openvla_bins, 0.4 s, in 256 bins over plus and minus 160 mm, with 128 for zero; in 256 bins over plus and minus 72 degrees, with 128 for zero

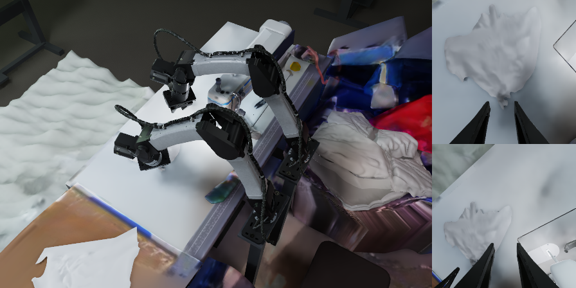R -140 -128 1343, -17 45 88, 90 -29 33, 37. L -201 55 1274, 0 14 99, 96 -26 3, 39. Camera 1097, 0 -61 -79

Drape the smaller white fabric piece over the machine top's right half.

128 140 149 128 132 129 98 137 142 124 140 141 176 109
